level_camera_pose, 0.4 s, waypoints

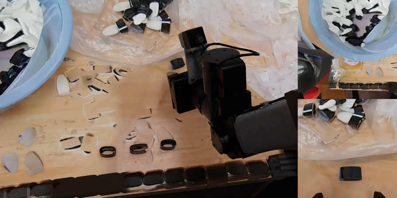R 96 667 399, -28 58 76, 94 1 34, 55. L -307 389 239, -7 90 44, 99 1 14, 92. Camera 699, 4 89 45, 100 -4 0
R524667350472558576594501534055 L423597310493590544599501514092

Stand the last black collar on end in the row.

R524664352471554579594500534056
